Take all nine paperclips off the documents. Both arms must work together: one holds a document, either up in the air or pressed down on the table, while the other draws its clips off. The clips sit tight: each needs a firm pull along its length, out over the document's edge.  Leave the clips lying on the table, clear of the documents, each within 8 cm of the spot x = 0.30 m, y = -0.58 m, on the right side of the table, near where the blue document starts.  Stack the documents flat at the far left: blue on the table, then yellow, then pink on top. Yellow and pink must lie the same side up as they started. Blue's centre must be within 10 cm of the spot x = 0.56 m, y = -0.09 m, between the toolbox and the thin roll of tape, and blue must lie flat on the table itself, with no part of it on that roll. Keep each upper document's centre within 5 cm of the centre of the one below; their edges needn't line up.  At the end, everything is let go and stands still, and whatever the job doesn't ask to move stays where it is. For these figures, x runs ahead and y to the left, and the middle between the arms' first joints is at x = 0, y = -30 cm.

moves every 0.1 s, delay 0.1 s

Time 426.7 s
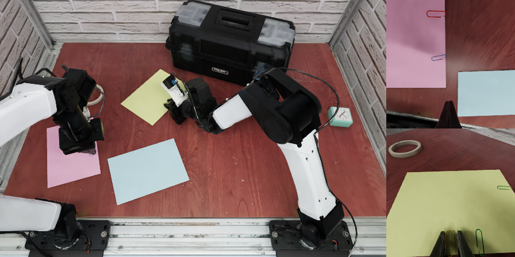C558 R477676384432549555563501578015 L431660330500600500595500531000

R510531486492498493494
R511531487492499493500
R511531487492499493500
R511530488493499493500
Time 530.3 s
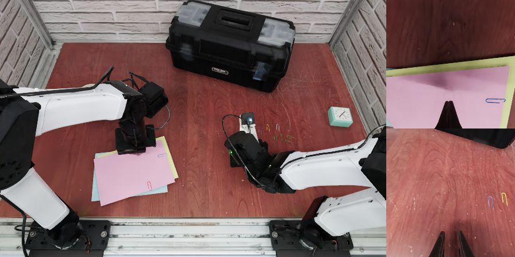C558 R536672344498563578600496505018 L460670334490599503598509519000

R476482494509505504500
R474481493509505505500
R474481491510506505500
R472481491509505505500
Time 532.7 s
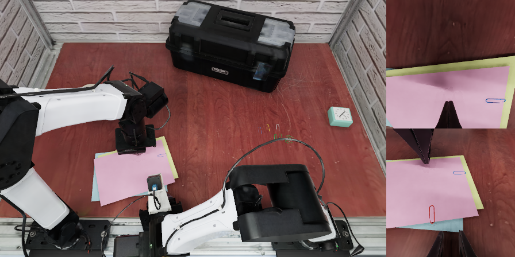C558 R475673303484555582598499520021 L460670334490599503598509519000

R485483496508501503500
R487483498508501502500
R486483497507500503500
R486483497507500503500
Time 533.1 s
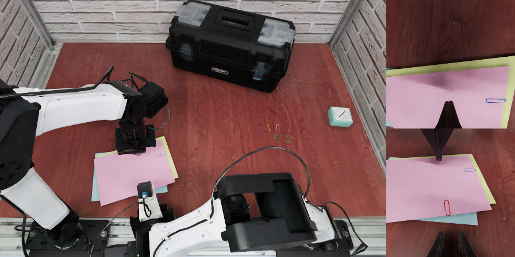C558 R471674300484555582598498521021 L460670334490599503598509519000

R487483498507500503500
R487483498507500503500
R487483498507500503500
R488483498507500503500
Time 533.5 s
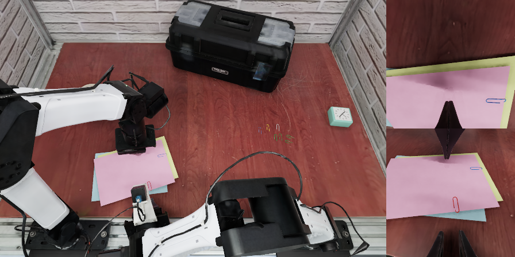C558 R469674299483555582598498521021 L460670334490599503598509519000

R489483500507500504500
R492483502507501504500
R494483503507501503500
R494483503507501503500
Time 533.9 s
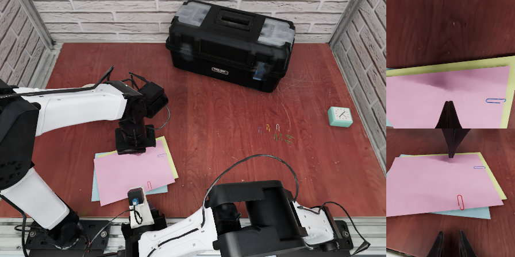C558 R468674298483554582598498521021 L460670334490599503598509519000

R494483504507501504500
R494483503507500504500
R495485503506500503500
R496488502504500502500
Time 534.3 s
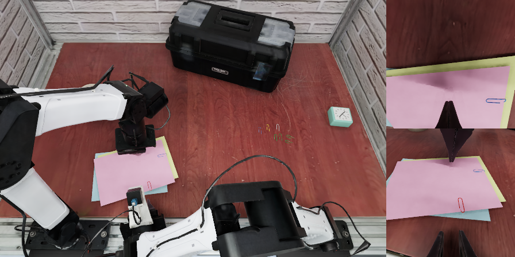C558 R467672298483551584598498521021 L460670334490599503598509519000

R497492502503500502500
R499495501
R500498501
hold
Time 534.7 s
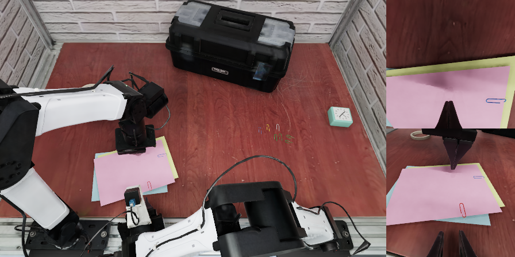C558 R466670299482548586598499521021 L460670334490599503598509519000

hold
hold
R502501506499499500500 L503501494500492499500
R503501512499498501500 L506502489500485499500
R504501517499496501500 L505502490500486499500
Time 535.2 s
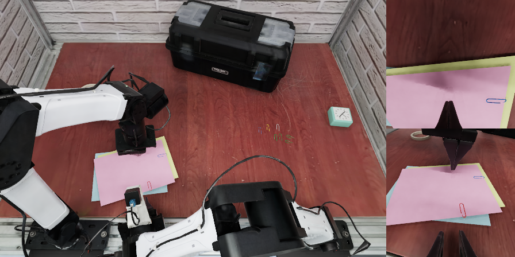C558 R467671299482548586597497522021 L460671333489599502597510523000

R501498520498496502500 L504501495500490498500
R497496522498496504500 L502500499500494498500
R495497522497495504500 L502499500500496498500
R496499521497494504500 L503499500500497498500
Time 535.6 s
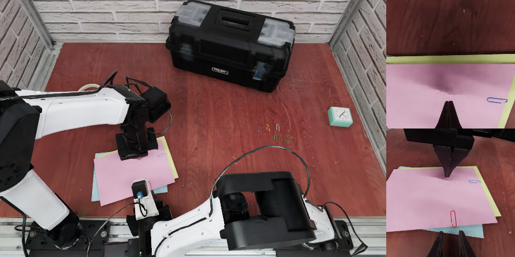C558 R470671305479547586597496525021 L461671331489599502595510529000

R496500521496493504500 L502499500
R492502512496494504500 L502499500
R489505504497495504500
R488508499497496504500
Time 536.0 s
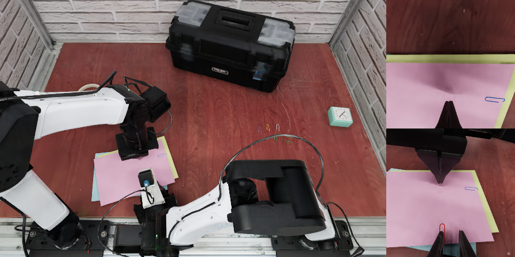C558 R471672311477547585596497528021 L461671331490600502595509531000

R492512498497497503500
R496516499497498501500
R498519498496498499500
R501521498495498497500
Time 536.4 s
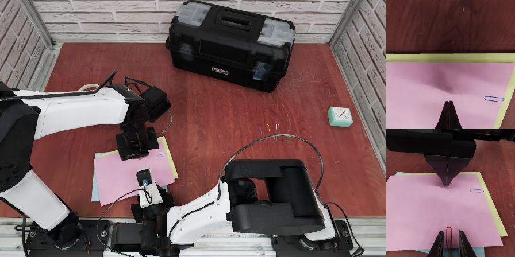C558 R469673311474547585596500529021 L462671331491600502595508531000

R501518498495498497500
R502518498495498497494
R504519498495498496494
R504518498496498496490
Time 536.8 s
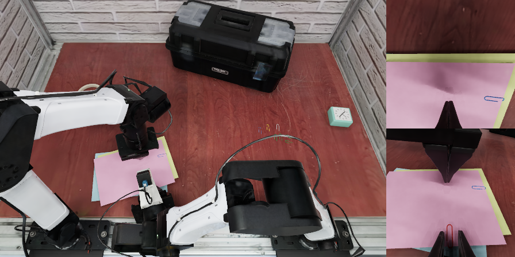C558 R470674310474548584595499530016 L462671331491600502595508531000

R503517498496498496494
R502515499496498497500
R502515499496498497500
R502515499496498497500
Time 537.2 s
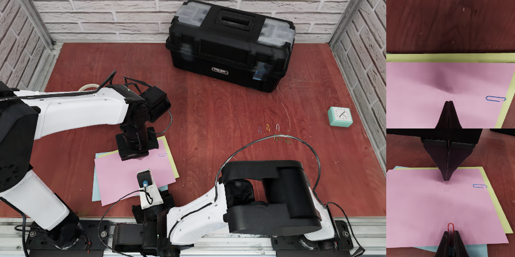C558 R470675310474549583595499530009 L462671331491600502595508531000

R502515499496498497500
R502514498496498497500
R502514497496498497500
R502513497497499497500
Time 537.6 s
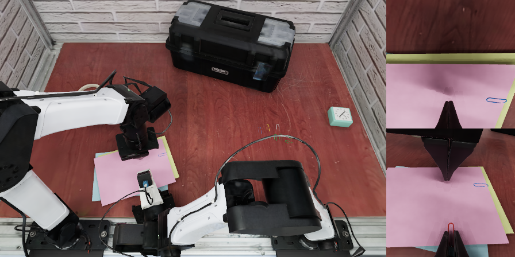C558 R469675310473548583595499531009 L462671331491600502595508531000

R502513497497499497500
R502512497497499497500
R503512498497499497500
R503512497497499497500
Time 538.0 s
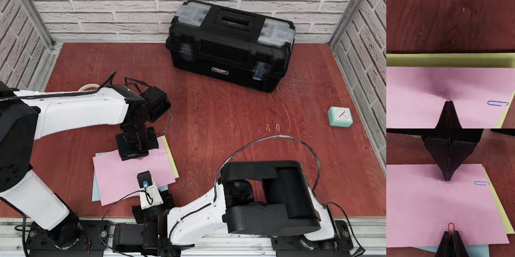C558 R469675310473548584595500531009 L462671331491600502595508531000

R503512497496499496500
R503512497496499496500
R503512497496499496500
R503512497497498496500
R503512497497498496500
R503512497497499496500
R503512497496499497500
R503512497496499497500
R503512497496499496500
R503512497497498496500
R503512497497498496500
R503512497496499496491
R503512497496499497491
R503512497496499496495
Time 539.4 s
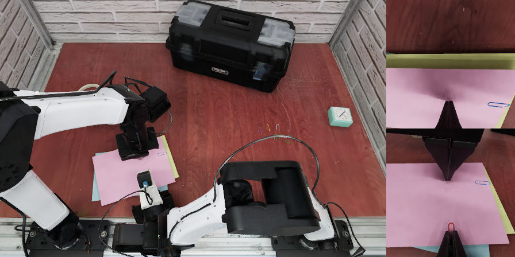C558 R469675310473548584595500531007 L462671331491600502595508531000

R503512497496498496495
R503512497496498496495
R503512497496499496495 L500504501
R503512497496499496495 L500508501
R501505498498499499495 L499514501
R498499499499500500495 L498520499
R498498499 L496522494497500502500
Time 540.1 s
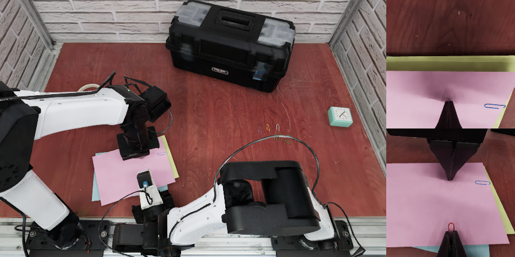C558 R469675310473548584595500531007 L462672332492600504595506531000

R498497499 L494522491495500503500
R499497500 L491527489493500505500
R499498500 L488534487492500506500
R499498499 L483542484491500508500
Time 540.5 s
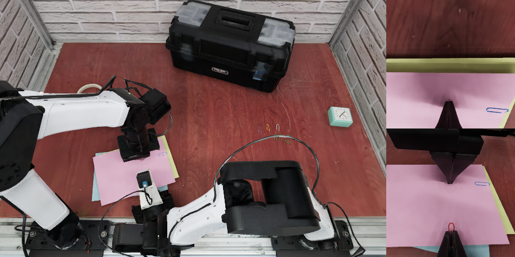C558 R469675310473548584595499531007 L462675332492600503595507531000

R499499499 L479546481490499509500
R501507490496497498495 L476549481491499510500
R503515481494494494495 L474551482492499511500
R505520475492492492495 L474550488494499511500
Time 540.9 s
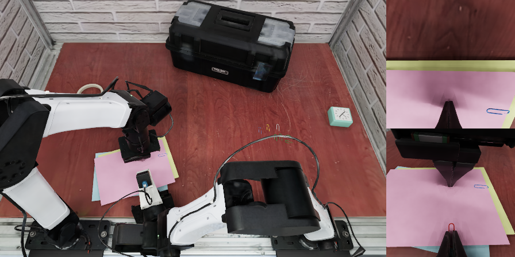C558 R469675310473548584595499531007 L462676332492600503595507531000

R506525467489489490495 L475550492496498511500
R507528462488487488495 L476549499499498511500
R508530456487485487495 L476548505502498511500
R509532452486484486495 L477547508504498511500
R509533448486483485495 L477547511505497511500
R509532445485482485495 L477547511505497511500
R508532443485482485495 L477547511505497511500
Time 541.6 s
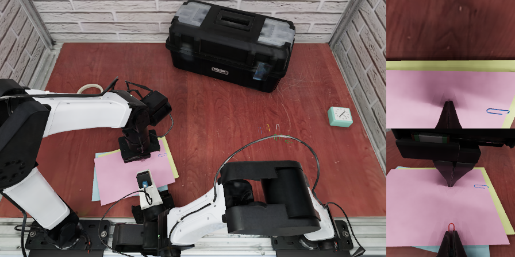C558 R469675310473547584595499531007 L462676332492600503595507531000

R508532443485482485495 L477547511505498511500
R508532444485482485495 L477547511505498511500
R509532441485482485495 L477547511505498511500
R510531439485482485495 L477547511505498511500
R509522450488488490495 L476548501500498511500
R507513461492494495495 L475550491496499511500
R509503468496498498495 L481537489494499508500
R512493492499506501495 L487524486493500506500
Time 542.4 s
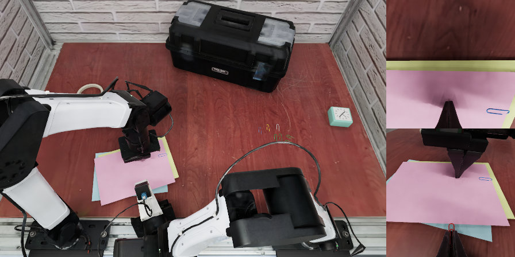C558 R469677300468550580593499538007 L462676332492600503595507531000

R510472506502509503495 L493508492496500503500
R508459507502507502495 L498493497499501501500
R504459507503505502495 L498493497
R500460506503504505495 L498491497
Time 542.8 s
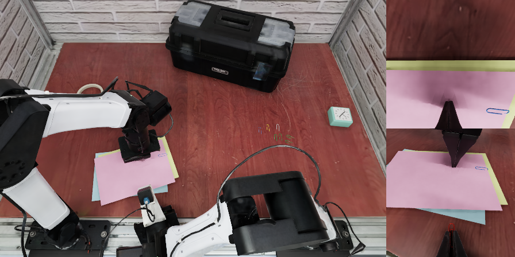C558 R473676300474554580594495534007 L462675332491600503595507531000

R495463506504503508495 L498489498
R493466506504503509495 L498488499
R492466507505503510495 L498488498
R492466507505503510495 L498489498
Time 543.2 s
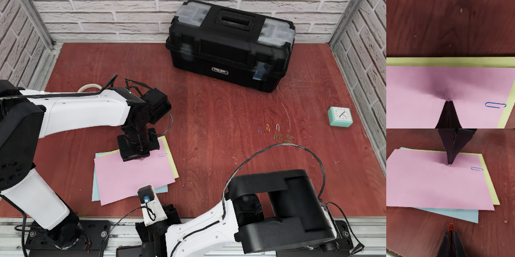C558 R473673300475554580594495534007 L462672332491600503595508531000

R492468506505503509495 L498492498
R494476505505503507495 L498495499
R497487504504502504495 L498497499
R502496503503501501495 L499497499
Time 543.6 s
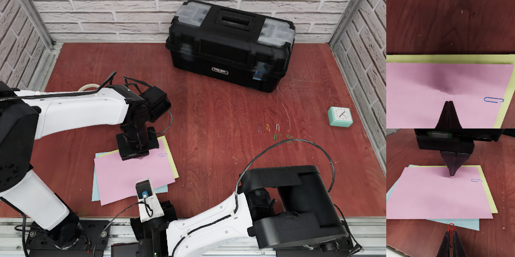C558 R471666301472550582595501531007 L462671331491600502595508531000

R502500502 L500498499
R502501501 L500498499
R502502500 L499498500
R502503500
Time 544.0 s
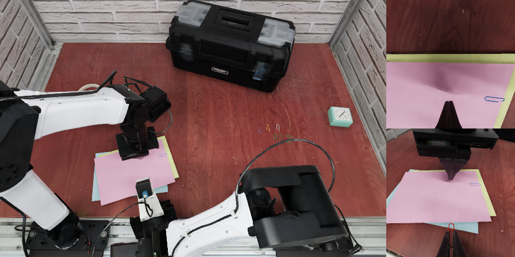C558 R471666301473548583595501531007 L462671331490600502595509531000

R501503500
hold
hold
hold
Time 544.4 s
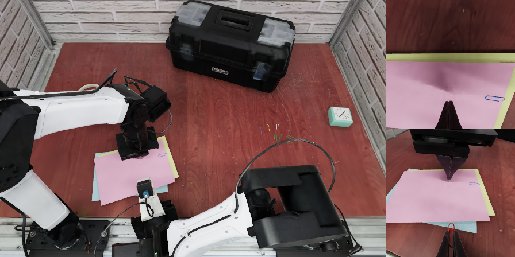C558 R472666301473548583595501531007 L461671331490599502595509531000

hold
hold
hold
R512501509499502499495 L495500500500494501500
R524502519498503499495 L491500499500489501500
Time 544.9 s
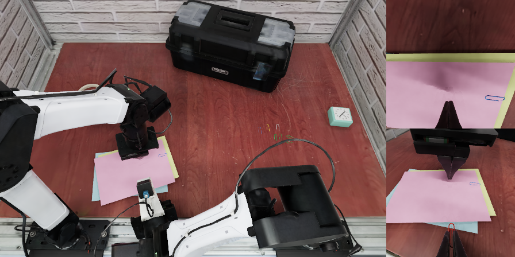C558 R472666302473548583595501531007 L461671331490599502595509531000

R532502527498505499495 L486500498500485502500
R532500527497505501495 L483501497500482503500
R529501524497504502495 L481502495499481504500
R529503522496503501495 L480505492498481505500
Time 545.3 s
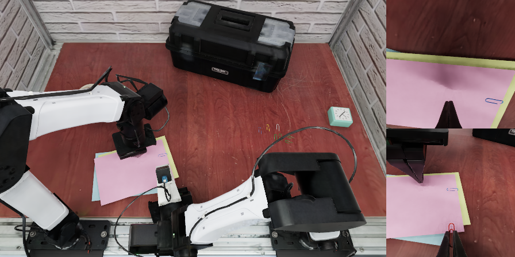C558 R485666312480549585597499523007 L459669332490599502590508542000

R518503515496501501495 L482506492497485505500
R518503514496501501495 L482506491497484505500
R520503515497501501495 L481505491497483505500
R529504520496503501495 L479505490497482505500
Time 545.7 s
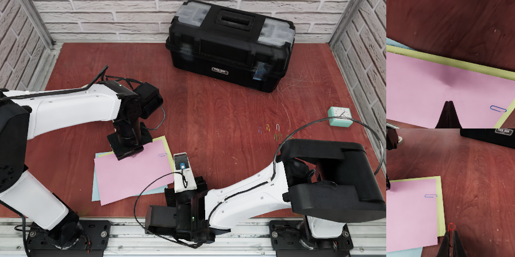C558 R496667320485551585598499518007 L455669332487599500582511556000

R521503515497502501495 L482505490497485505500
R519503514497501501495 L482505489498485505500
R521503514497501501495 L482505489498484505500
R529505518496502501495 L480505488497482505500
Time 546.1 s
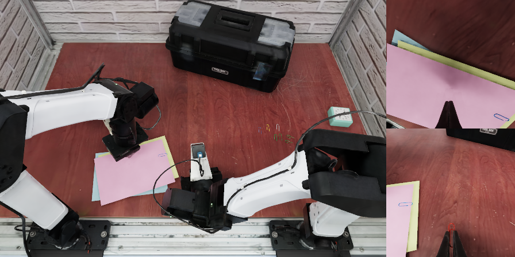C558 R505667325488552585599499514007 L452669331485599498576513564000

R520503514497501501495 L483505490497484505500
R518503513497501501495 L483505489497484505500
R520503513496500501495 L482505488497484505500
R529504517496502501495 L479506486497482506500
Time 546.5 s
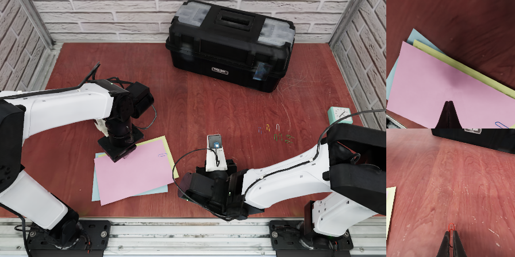C558 R515667331493553585600499509007 L449669330484599496566514574000

R521503513497501501495 L482505487497485505500
R518503512497500502495 L483505487497484505500
R520504513497499501495 L482505487497483505500
R528504516496501502495 L480505486496481506500
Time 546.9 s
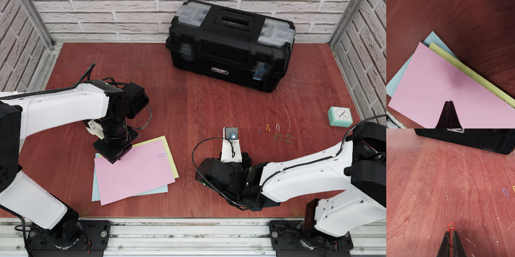C558 R528668337499555584600499501007 L445669329482598493554516583000

R529503516497501502495 L479504484496479506500
R527503516497500502495 L479504483496478506500
R521503513497499501495 L480504483496480506500
R521502514497498501495 L480504482496479506500
